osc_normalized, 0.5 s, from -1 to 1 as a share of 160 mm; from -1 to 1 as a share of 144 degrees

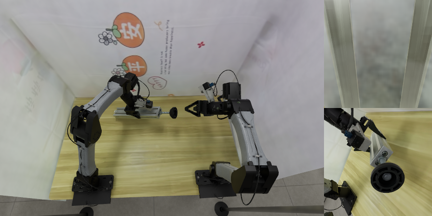R 260 -186 272, 31 81 -50, 39 -58 -71, 92. L 335 66 124, -17 -38 -91, -95 32 4, 60. Camera -131 -25 949, 51 -3 -86, -5 -100 1

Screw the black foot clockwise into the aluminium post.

[-0.001, 0.001, 0.001, 0.000, 0.001, 0.001, -1.00, -0.001, 0.001, -0.004, 0.000, 0.001, 0.000, 0.59]
